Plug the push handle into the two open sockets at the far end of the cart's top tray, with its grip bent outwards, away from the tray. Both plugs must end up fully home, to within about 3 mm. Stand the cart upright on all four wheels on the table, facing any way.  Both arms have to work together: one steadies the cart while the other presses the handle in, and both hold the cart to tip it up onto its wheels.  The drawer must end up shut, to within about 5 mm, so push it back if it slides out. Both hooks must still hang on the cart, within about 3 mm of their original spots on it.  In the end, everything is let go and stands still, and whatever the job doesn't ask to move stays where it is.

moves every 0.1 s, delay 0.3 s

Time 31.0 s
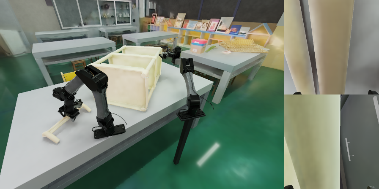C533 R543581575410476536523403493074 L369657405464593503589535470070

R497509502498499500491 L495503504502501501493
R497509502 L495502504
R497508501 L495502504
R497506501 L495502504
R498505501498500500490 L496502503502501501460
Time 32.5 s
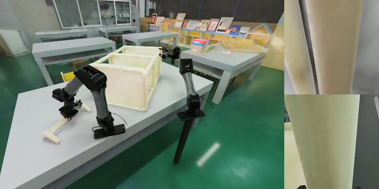C533 R542583576410477536522403494048 L367659405464593504588536470018

R500498500 L501500502
R500498500
R500498500
R500498500 L501500502
R501497500 L501500502
R500497499 L501500502
R500497499 L501500502
R500497499
R500497499
R500497499
R500497499
R500497499
R500498499
R500498499
R500498499
R500498499
R500498500
R501498499
R500498500
R500498499
R500498499
R500498499500500500490 L501485502502497500490
R500498500500500500490 L502471504504494499490
R500498499500500500494 L501467503504493500490
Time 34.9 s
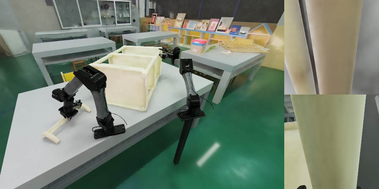C533 R542584577410477536522403495048 L367658406464593505588536470018

R500498499500500500491 L496457503506489505490
R500499499500500500491 L492449504507485510490
R500500499500499499495 L490448503507485512490
R499502499499499499469 L487445507509484514490
R499502499499499499468 L487445510511483515490
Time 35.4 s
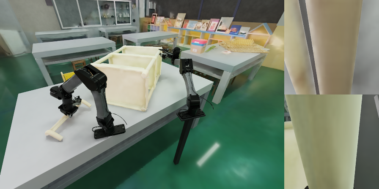C533 R542583577410477537523403494033 L369653409470595512592532476018

R499502499499499499469 L488455506508485513490
L488453508511484514490
L487451510514483515490
L487447514518481516490
L486442518520481517490
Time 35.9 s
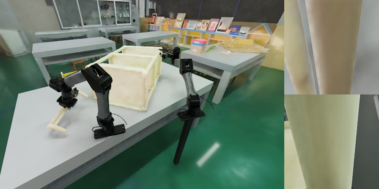C533 R542583577410476537523403493032 L368640414462590521592539495018

L483440520522480518490
L481439521524480518490
L480438522526480519490
L479436523527480519490
L480436524528481519490
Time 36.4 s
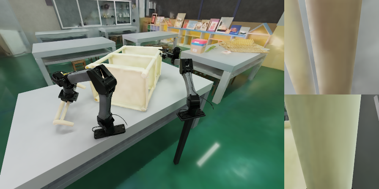C533 R542583577410477537522403493031 L370630421456584531590540518018

L481437524529481518490
L482439523530481518490
L484442521530481518490
L487447518531482518490
L489450514531481518490
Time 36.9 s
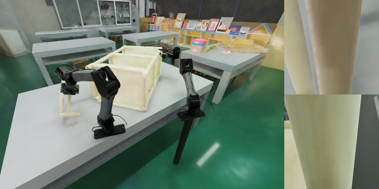C533 R542583577410477537522403493031 L370619431446571545583536543018

L490452508532481519490
L491450504533480521490
L493450499534479521490
L494448496535479522490
L495448493537479522490
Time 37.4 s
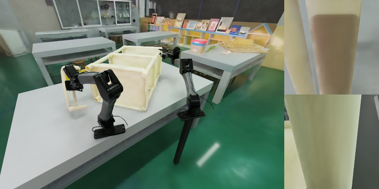C533 R542583577410477537522403493031 L373614441439554558577523560018

L496448490538479522490
L501459492535480520490
L503465494532482518490
L502468493529483517490
L497467490524484515490
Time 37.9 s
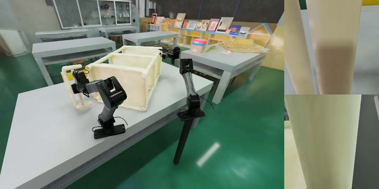C533 R542583577410477537522403493031 L379616444430533563570510571018

L493465489520485513490
L491467490517486512490
L491472490514487510490
L491475489512487509490
L491475488512487509490
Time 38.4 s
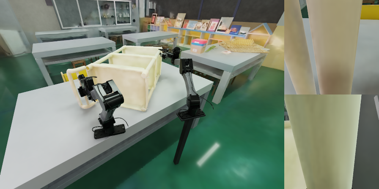C533 R542583577410477537522403493031 L385620448428521566568503573018

L490474488512487509490
L491476489511488509490
L491477489511488508490
L491476489511488508490
L490475488511488509490
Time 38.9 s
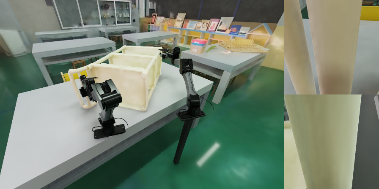C533 R542583577410477537522403493031 L387622449428521566568502573018

L489474488511488509490
L488473487510488509490
L488473487510488509490
L488473487510488509490
L488472487510488509490
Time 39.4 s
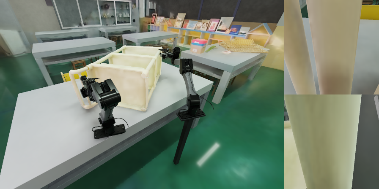C533 R542583577410477537522403493031 L388623450429521567568501573018

L489473487510488509490
L489474489509489508490
L491476490508491507490
L492478492507493506490
L495484494506495504490
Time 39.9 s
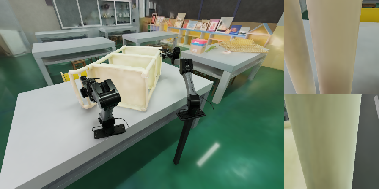C533 R542583577410477537522403493031 L387622449426519565566502575018

L497492496503497502490
L498498498
L500502500
L500503501
L501503501
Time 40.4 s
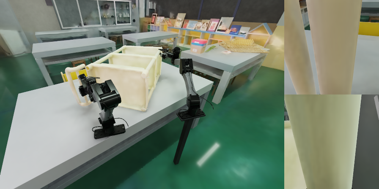C533 R542583577410477537522403493031 L385616447420509560560500580018

L501503501
L500503501
L501503501
L501502501
L501503501
L501503501
L501502501
L500502501
L500502501
L501505503
L502507506500501500490
L502512508
L502514508
L500508505502500502490
L499500503504500503490
L498497502505499504490
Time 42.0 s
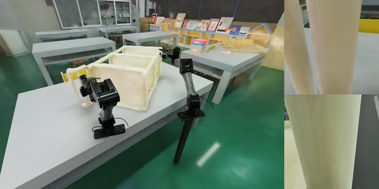C533 R542583577410477537522403493031 L385618448421511561561500579018

L498498503504499503490
L498501503503499503490
L499502503503499503490
L499500501503499503490
L498498500503499503490
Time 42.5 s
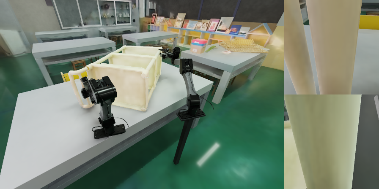C533 R542583577410477537522403493031 L386623450422512562562501578018

L498495499503498503490
L498496499502498502490
L498497499
L498497499
L498498499
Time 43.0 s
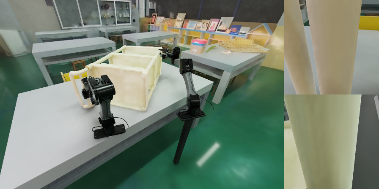C533 R542583577410477537522403493031 L386625451423510563563500578018

hold
hold
hold
hold
hold
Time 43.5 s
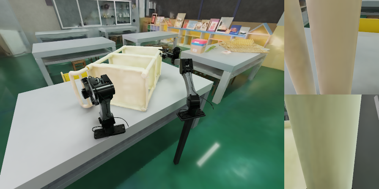C533 R542583577410477537522403493031 L386624451422508562562500579018

hold
L501500505
L502500509500499500490
L503499513
L501494515502500501490
L502493519
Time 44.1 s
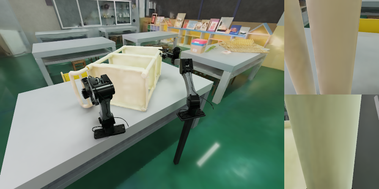C533 R542583577410477537522403493031 L386625451422509561562500579018

L504494524501504500490
R492502492500494498490 L514492534501510500490
R484504485501490497490 L521492541501515500490
R478505479501487496490 L527491544501518500490
R476505478501486495490 L527491542501520500490
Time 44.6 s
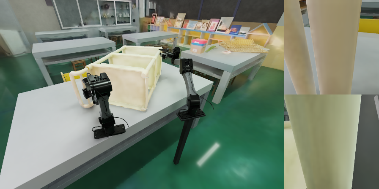C533 R542583577410477537522403492031 L386625453418507557557500582018

R471506473501484494490 L531492543500523499490
R467507469501481493490 L530496539500523499490
R465508466502480493490 L533495539499525500490
R463508464502478492490 L534494540499526500490
R461509463502478492490 L534494538499525500490
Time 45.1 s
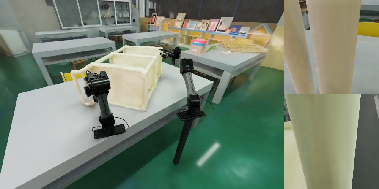C533 R543583577410477537522403492031 L387624458418506558558498582018

R460509462502477492490 L532495535501524499490
R460509462502477492490 L532498534499524499490
R460509462502477492490 L532501534497524499490
R460509462502477492490 L532502534496524499490
R460509462502477492490 L532502534496524499490
R460509462502477492490 L532502534496524499490
R460509462502477492490 L532502534496524499490
R460509462502477492490 L532502534496524499490
R460509462502477492490 L532502534496524499490
R460509462502477492490 L532502534496524499490
R460509462502477492490 L532502534496524499490
R460509462502477492490 L532502534496524499490
R460509462502477492490 L530509534490523501490
R460509462502477492490 L528516534484523504490
R460509462502477492490 L529524532479523504490
R460509462502477492490 L529531530474524505490
R460509463502478492490 L530539528469524505490
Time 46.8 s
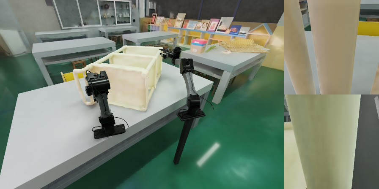C533 R543583576410477536521403492031 L389624460421506561561500579018

R460509463502478492490 L530547524465524505490
R460509464502478492490 L530547524465524505490
R460509464502478492490 L530546524466524505490
R460509464502478492490 L530538526471524504490
R460509464502478492490 L530529527477523503490
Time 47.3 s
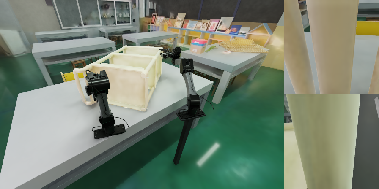C533 R543583576409478536521403492031 L389624461421506561561502579018

R460509464502478492490 L529521529482523502490
R460509464502478492490 L529514531487522502490
R460509464502478492490 L529507532492522501490
R460509464502478492490 L528498533498522500490
R460509464502478492490 L528490534503522499490
R460509464502478492490 L528482535508522498490
R460509464502478492490 L528482534508522498490
R460509464502478492490 L529476535512522498490
R460509464502478492490 L529470535515522497490
R460509464502478492490 L529466535518523497490
R460509464502478492490 L529466534517522497490
R460509464502478492490 L529463534519523497490
R460509464502478492490 L529460534521523497490
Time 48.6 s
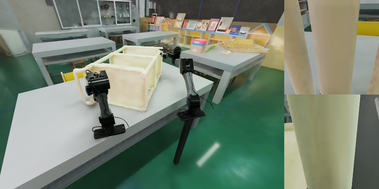C533 R543583576409478535521403492031 L389624461421506561562501579018

R460509464502479492490 L528456534523522497490
R460509464502479492490 L528453534524523497490
R460509464502479492490 L528450534526523497490
R460509465502479492490 L528449534527523497490
R460509465502479492490 L529450534527523497490
R460509465502479493490 L529449534527523497490
R460509465502479492490 L528450534527523497490
R460509465502479492490 L528450534527523497490
R460509465502479492490 L528450534527523497490
R460509465502479493490 L529449534527523497490
R460509465502479493490 L529449534527523497490
R460509465502479492490 L529449534527523497490
R460509465502479492490 L528450534527523497490
R460509465502479493490 L529450534527523497490
R465505467503482494490 L523461531520520498490
R470501469504485494490 L518474528514518498490
R475497472505488495490 L513485525508515499490
R479493475506491497490 L509497522501513500490
R482495479504494498490 L501497521501512500490
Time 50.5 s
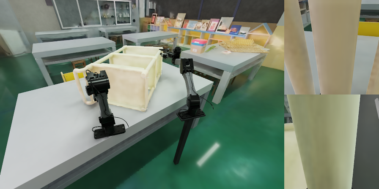C533 R543583575409478535521402492031 L389624461421506562562500579018

R485498483503497499490 L494498521501510499490
R483497482503498499490 L490498525500511499490
R482497481503499499490 L488498528500512498490
R480497480503500499490 L487498533500514498490
R479497479503501500490 L485499535500515498490
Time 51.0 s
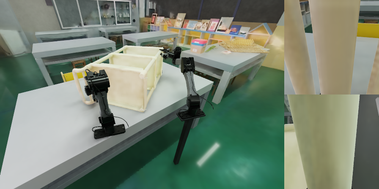C533 R544583573409478536520402492031 L387624462422505562563500578018

R478496478503502500490 L482499539500516498490
R477497477503503500490 L480499541500517498490
R475496476502504500490 L478500545500518498490
R474496475502505500490 L477500546499519497490
R476496482502503500490 L486501537499516497490
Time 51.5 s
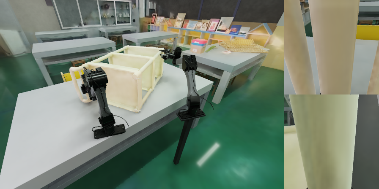C533 R543583567412479542519402491031 L377624469426504568568500574018

R476496482502504501490 L487501538499516497490
R476496481502504501490 L487502541499517497490
R478496483503504501490 L491502538499516497490
R477496483503504501490 L491502540499517497490
R476496482502505501490 L491503542498518496490
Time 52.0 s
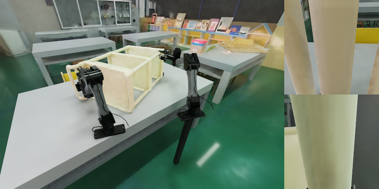C533 R540583560415480548517402490031 L367624478432504573573500568018

R478496484502504501490 L494503539498517496490
R477496483502504501490 L494503542498518496490
R477496483502505501490 L495504544498519496490
R479496485502504501490 L498504540498517496490
R478496484502504501490 L498504543498518496490
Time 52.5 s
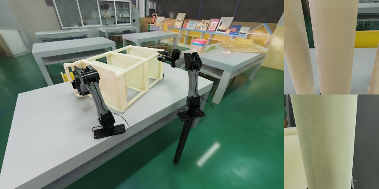C533 R536583554420480556516402488031 L356624489439503579579500561018

R477496483502505501490 L498505545498519496490
R478496485502504501490 L502505541498518496490
R477496484502505501490 L502505543498518496490
R477496484502505501490 L502506545497519496490
R478496486502504501490 L505506541497518496490
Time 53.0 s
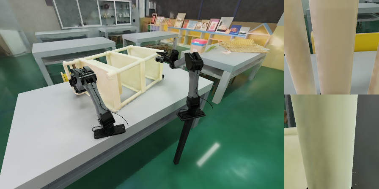C533 R533583549425480563515402487031 L347623500446503584584500554018

R478496485503505501490 L505506544497519496490
R477496484503505501490 L505507546497519496490
R479496486503504501490 L508507542497518496490
R478497485502505501490 L509507543497519496490
R478498485502505501490 L511508543496519495490
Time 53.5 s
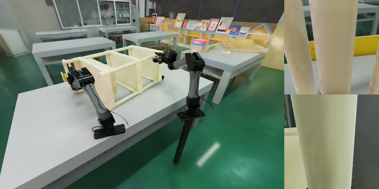C533 R529583544430481569513402486031 L340623511453502588588500547018

R480498487502504501490 L513508541497518495490
R481498488502504501490 L516508538496518495490
R483498489502503501490 L519508535496518495490
R483498489502503501490 L519509534496517495490
R488498493502504501490 L518509527496515495490
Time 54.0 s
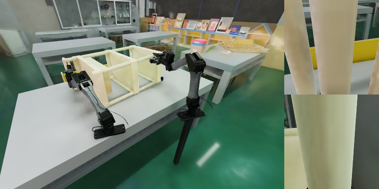C533 R524583540435481574512402485031 L333623522460502592592500540018

R492498496502504501490 L517510521496513495490
R494498498502504501490 L516510517496511495490
R496498499502504501490 L514510515496510496490
R498498500502505501490 L512510514496509496490
R499498501502506501490 L510510513496509496490
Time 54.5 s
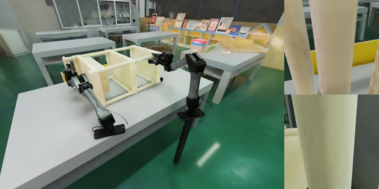C533 R522583538438481576511402485031 L330623528464502593593500536018

R501498502502507501490 L507510511496508495490
R501498503502506501490 L507510509496507495490
R502498503502506501490 L508511508496507495490
R502498504502506501490 L509511506496506495490
R503498504502506501490 L509511506496506495490
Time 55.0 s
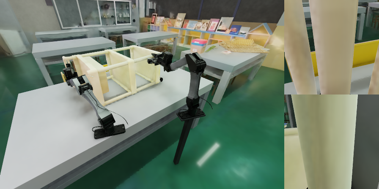C533 R521583537439482577510402485031 L329623530466502594594500534018

R503498504502506501490 L509511506496506495490
R503498504502505501490 L509511506496506495490
R503498504502505501490 L509511505497506496490
R503498504502505501490 L510511504497506496490
R503498504502504501490 L510511504497505496490
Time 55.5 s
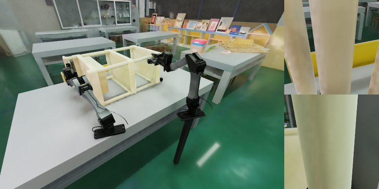C533 R520584537440482578510402485031 L329623531466502594594500534018

R503497504502504501490 L509511504497505496490
R503498504502504501490 L509511503497505496490
R503497504502504501490 L509510503498505496490
R503498504502504501490 L509510503498504496490
R503498504502504501490 L509510503498504496490
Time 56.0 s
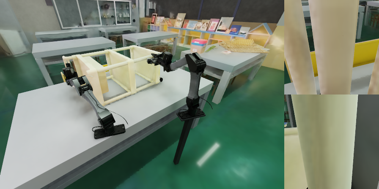C533 R520584537440482578510402485031 L329623531467503594594500533018

R501499502501502501490 L504506502499502498525
R500500500500500500490 L500502500500500500525
L502498487501499500520
L497489471503495502500
L499479460503494498500
L499450456506493498500
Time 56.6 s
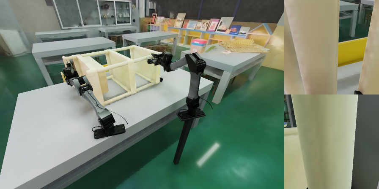C533 R520584537440482578510402485031 L331624532472506596596498528041

L496435467509493503500
L493428468510492504500
L487426465510489504500
L486428459509488501500
L482436464508487503500
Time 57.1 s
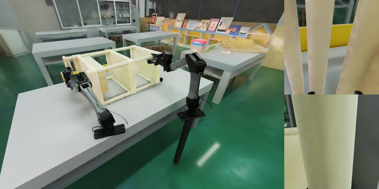C533 R520584537440482578510402485031 L337630522476515596596487526041

L479435461508486502500
L479449466506486503500
L483450463505486500534
L486445460505485499534
L488437455506485498518
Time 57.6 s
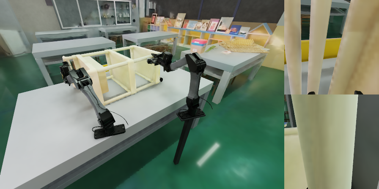C533 R520584537440482578510402485031 L339615516476511597595481525041

L485441461506485501500
L483450467506486504500
L487455466506486502500
L491456462505485499500
L494446456506484497500
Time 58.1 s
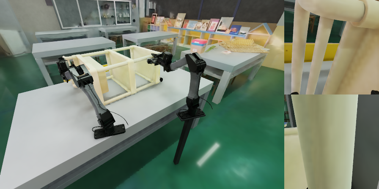C533 R520584537440482578510402485031 L341603509474510596592473528075

L491442459507484501500
L494438459508483502500
L497444459507482500500
L500449457506481497500
L495456462506482499500
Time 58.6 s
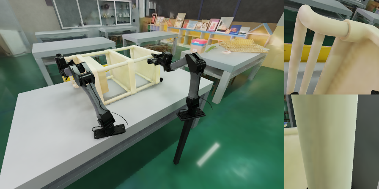C533 R520584537440482578510402485031 L345593504473510596589465529075

L498455463507481500500
L502456463507480500500
L507456461507479498500
L504458466507481500500
L509455468508481501500
